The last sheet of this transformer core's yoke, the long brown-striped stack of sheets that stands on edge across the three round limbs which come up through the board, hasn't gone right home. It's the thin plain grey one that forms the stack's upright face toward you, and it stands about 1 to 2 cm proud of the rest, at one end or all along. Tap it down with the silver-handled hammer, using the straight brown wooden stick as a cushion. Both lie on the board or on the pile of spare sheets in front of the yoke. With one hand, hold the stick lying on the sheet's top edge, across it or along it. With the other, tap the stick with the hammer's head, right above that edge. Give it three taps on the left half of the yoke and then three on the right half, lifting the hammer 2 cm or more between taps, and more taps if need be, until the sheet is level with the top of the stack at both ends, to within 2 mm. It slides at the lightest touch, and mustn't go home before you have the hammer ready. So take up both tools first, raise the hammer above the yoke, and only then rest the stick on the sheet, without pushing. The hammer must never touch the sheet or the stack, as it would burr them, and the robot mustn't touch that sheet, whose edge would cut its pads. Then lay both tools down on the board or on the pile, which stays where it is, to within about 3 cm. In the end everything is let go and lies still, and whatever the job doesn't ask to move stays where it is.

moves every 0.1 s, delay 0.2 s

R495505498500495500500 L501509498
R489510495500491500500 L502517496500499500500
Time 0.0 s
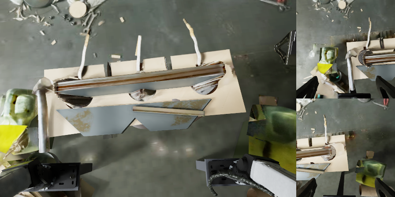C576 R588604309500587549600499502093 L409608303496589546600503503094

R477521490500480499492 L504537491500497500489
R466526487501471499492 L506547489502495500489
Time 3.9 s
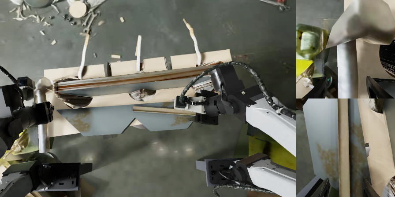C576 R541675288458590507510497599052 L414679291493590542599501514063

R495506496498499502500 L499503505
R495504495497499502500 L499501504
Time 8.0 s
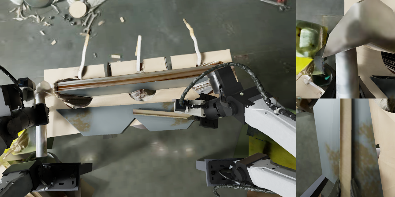C576 R540670285456590501509503600017 L414675287494594533599501514031

R492417498501506499490 L498375523515502502490
R484426490499512499490 L502378515513502502490
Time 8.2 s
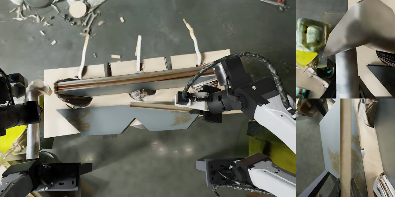C576 R538656288454589505508498600017 L413661289493594534599502514031

R466449483500523499490 L515398509509512501490
R455467484501533499490 L526417506505522501490
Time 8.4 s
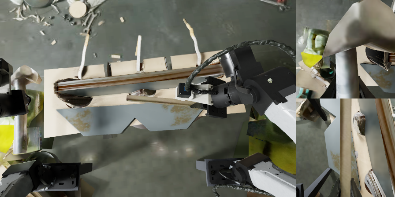C576 R535644286453588504509500600017 L412644292492592539599502515031

R447482490503542500490 L536442507503533502490
R442486504507550503490 L539456508503538501490
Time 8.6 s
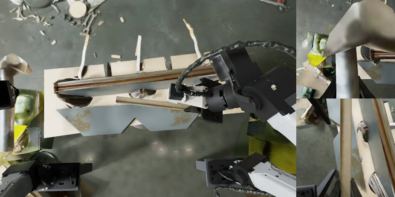C576 R527639278455589503514504599017 L415632293494592538600503508031

R440485515511552506490 L540464510505540500490
R438483521513552508490 L539465513507541500490
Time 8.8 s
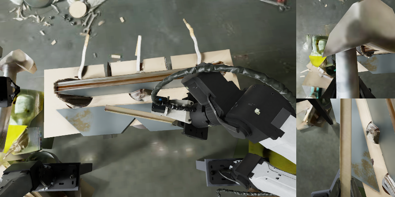C576 R517642271463593508532505595017 L422628292502595531599503485031

R442479524514548511490 L540466516509542499490
R446477525515543513490 L541466517509542498490
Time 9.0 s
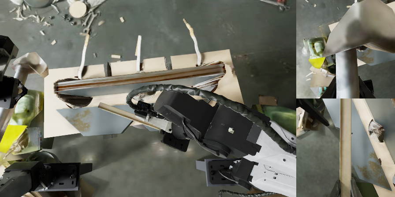C576 R509644269469594516549501587017 L427628292507596526594503466031

R456478524515536514490 L542468516509542497490
R462478523514530514490 L542469514508543496490
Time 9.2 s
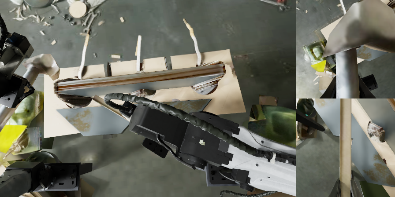C576 R503645268472594521559499581017 L431627294510597523588502452031

R469479523513524513490 L542470511507542495490
R473480523513520512490 L541471509506540494490
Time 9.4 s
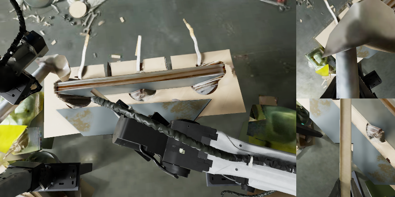C576 R498647268475593528570497571017 L437626296514597517573502431031

R476482522512516512490 L534472506507533493490
R478484521512512512490 L528473503507526492490
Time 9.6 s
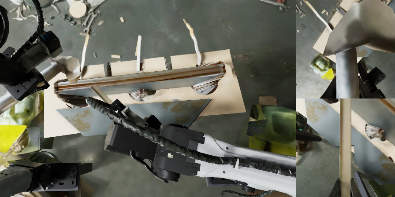C576 R497648268477593530575497566017 L442625298517598513559501419031

R480486522512510511490 L519474500507516492490
R482488522512508511490 L514474499507510492490
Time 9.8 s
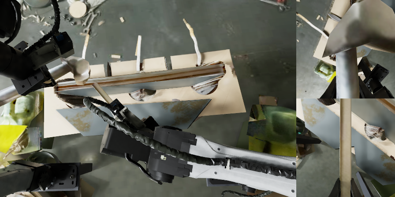C576 R496649268477592531577497564017 L445625299518598510550500414031

R485492521511507509490 L512475499507506492490
R488494520511506508490 L512475499507504491490
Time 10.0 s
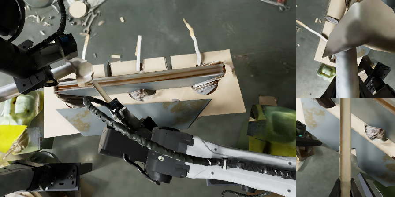C576 R494649269476592532578498563017 L445625299518598509546500411031

R488490519511505508490 L512475500508504491490
R488486520511505508490 L512475501508503491490
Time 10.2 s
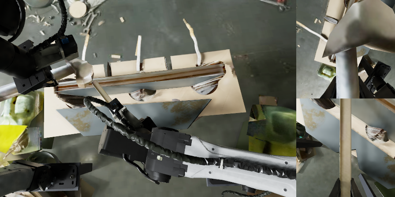C576 R494651269476592532578498562017 L445625299518598509546500411031

R488483520511505508490 L512475501508503491490
R489483519511505508490 L512475501508503491490
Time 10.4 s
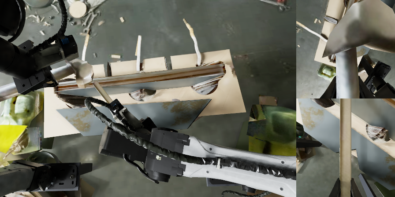C576 R494652269476591532578499562017 L445625299518598509545500411031

R489483519511505507490 L512475501508503491490
R490483519511505507490 L512475501508503491490
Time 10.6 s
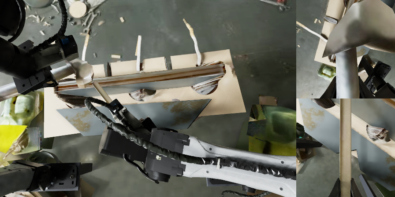C576 R494652269475591533578499562017 L445625299518598509545500411031

R490482519511505507490 L512475501508503491490
R490483519511505507490 L512475501508503491490
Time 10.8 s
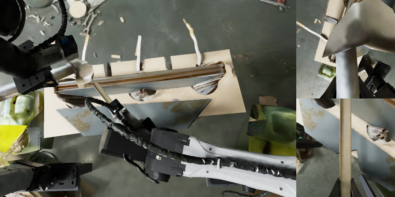C576 R494652269475591533578499562017 L445625299518598509545500411031

R490482519511505507490 L511477500507503492490
R490482519511505507490 L509481499506502493490
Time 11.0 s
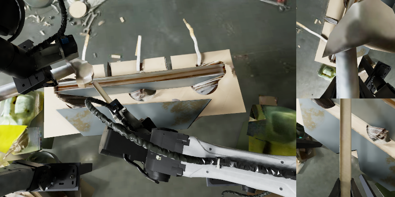C576 R494652269475591533578499562017 L446623299520597510545501411031

R490483519511505507490 L506488497504501495490
R490483519511505507490 L504492496502501497490
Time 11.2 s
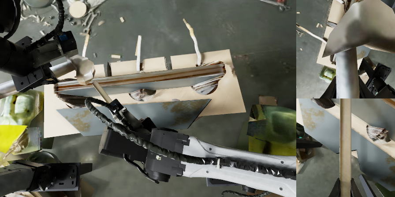C576 R494652269475591533578499562017 L447621300523596513544502410031

R490483519511505507490 L503492497502501497490
R490482519511505507490 L503492498503501497490
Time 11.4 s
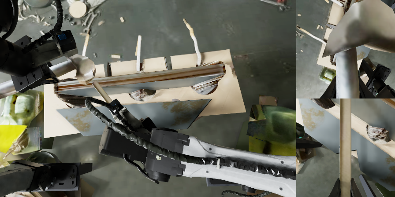C576 R494652269475591533578499562017 L447621299523596513544501410031

R490482519511505507490 L503492499503500497490
R491484517510505506490 L503492499503500497490
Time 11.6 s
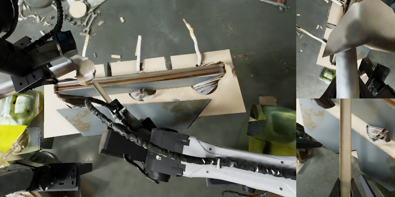C576 R494652269475591534579499562017 L447621299523596512543501410031

R492484516509504506490 L503492499503500497490
R492485515509504506490 L503492499503500497490
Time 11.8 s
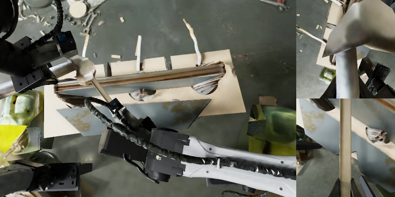C576 R493651270475590535579499561017 L447621299523596512543501410031

R492485515508504506490 L503492499503500497490
R492485515508504505490 L503492500503500497490
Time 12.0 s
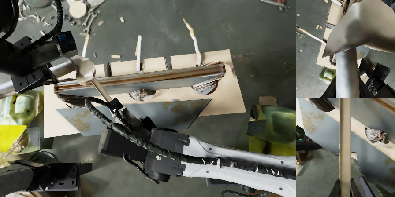C576 R493651270475590535579499561017 L447621299523596512543501410031

R493485515508504505490 L503493500503500497490
R493485515508504505490 L502494500503500498490
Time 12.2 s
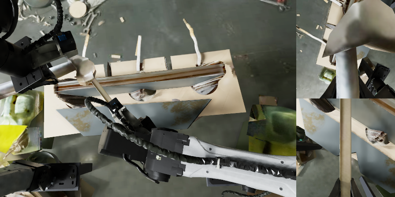C576 R493651270474590535579499561017 L448620299524596513543501410031

R493485515508504505490 L502496500
R493485515508504505490 L501497501
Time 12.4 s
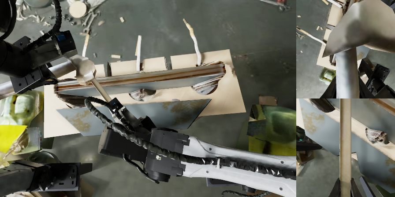C576 R493651270474590535579499561017 L448619299525596513543501410031

R493485515508504505490 L501498501
R493486513508504505490 L501498501
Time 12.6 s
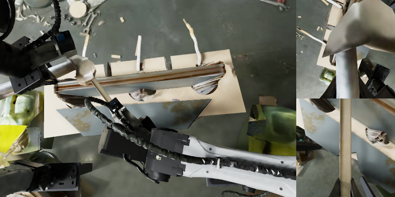C576 R493651270474590535579499561017 L448619298525596514543502410031

R494487511506503504490 L501498502
R495489508504502504490 L501498501
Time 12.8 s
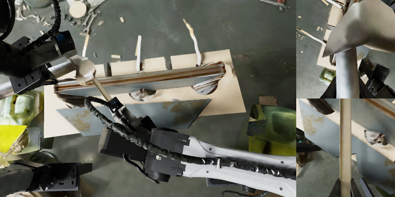C576 R493651271474589538580498560017 L448619298525596514543502410031

R496490506503501503490 L501498501
R496491505503501503490 L501498502
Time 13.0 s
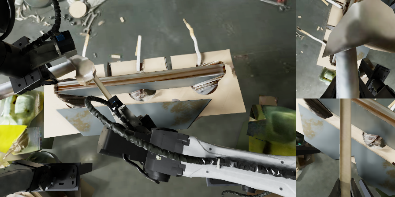C576 R492650272474588540580497559017 L448619298525596514543502410031

R497491504502501503490 L501498502
R497492504502501503490 L501498501
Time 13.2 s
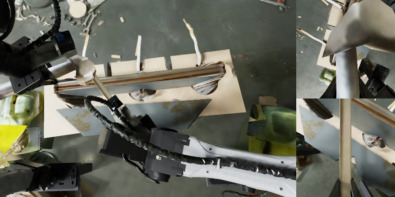C576 R492650272473588540581497559017 L448619298525596514543502410031

R497492504502501502490 L501498501
R497492504502501502490 L501498501
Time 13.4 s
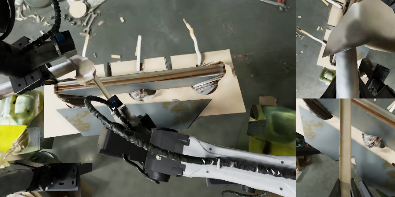C576 R492650272473587541581497559017 L448619298525596514543502410031

R497492504502501502490 L501498502
R497492504502501502490 L501498501
R497492504502501502490 L501498502
R498493503 L501498502
R499496502 L501498502
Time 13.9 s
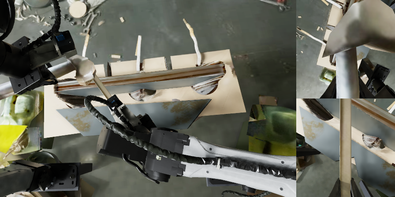C576 R492649273473587541581497559017 L448619298525596514543502410031

R500498501 L501498502
L501498502
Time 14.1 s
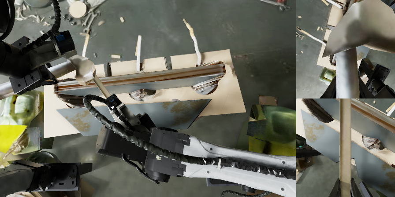C576 R491648273472586542581497559017 L448619298525596514543502410031

L501498502
R500504500 L501498502
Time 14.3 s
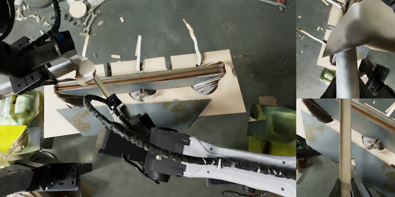C576 R491648273472586542581497559017 L448619298525596514543502410031

R500510500 L501498502
R500516500 L501498502
R502523500 L501498502
R504525499 L501499502
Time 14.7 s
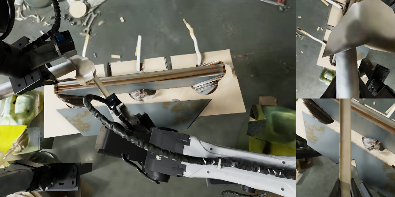C576 R490648274471586543581499559017 L448619298525596514543502410031

R503522499
R502519500
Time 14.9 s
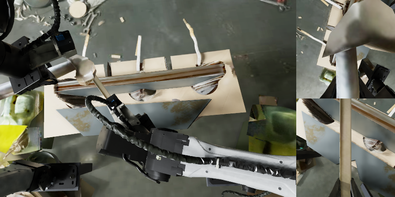C576 R491651273471586543581499558017 L448619298526596514543502410031

R503519500
R504517499
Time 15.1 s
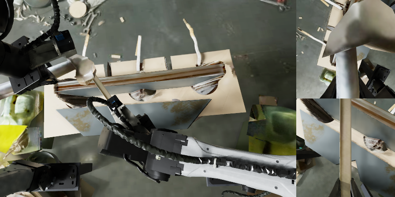C576 R490652274470585543581499558017 L448619299526596515543502410031

R505515499
R505513499
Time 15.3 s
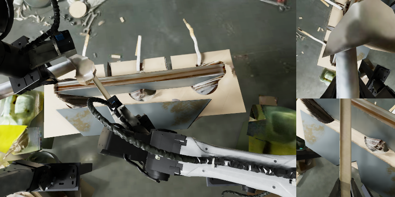C576 R490653274470585543581499558017 L448619299526595515543502410031

R505513499
R505513498499500497490
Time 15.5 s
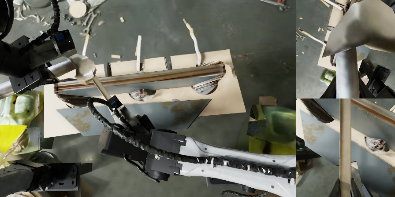C576 R490653274470585543581499558017 L448619299526595515543503410031

R506513499499500497490
R506514499499500497490
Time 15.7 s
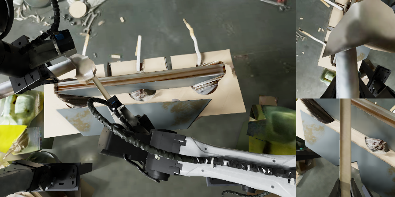C576 R490653274469585543581500558017 L448619299526595515543503410031

R506513499499500497490
R506513498499499496490
R506513498499499497490
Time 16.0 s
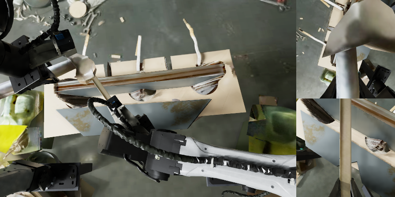C576 R490653274469585543581500558017 L448619299526595515543503410031

R506513498499499497490
R506513498499499496490
R506512498499499496490
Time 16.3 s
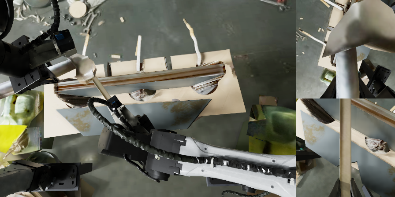C576 R490653274469585543581500558017 L448619299526595515543503410031

R505512498499499497490
R506512498499499497490
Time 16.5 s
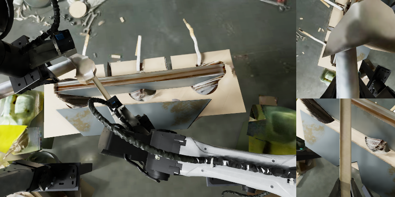C576 R490653274469585543581500558017 L448619299526595515543503410031

R505516498499499497490 L499516500499500500490
R505520498499499496490 L498532501498501500490
R506522497499499496490 L498546500
R506523498499499496490 L498550502
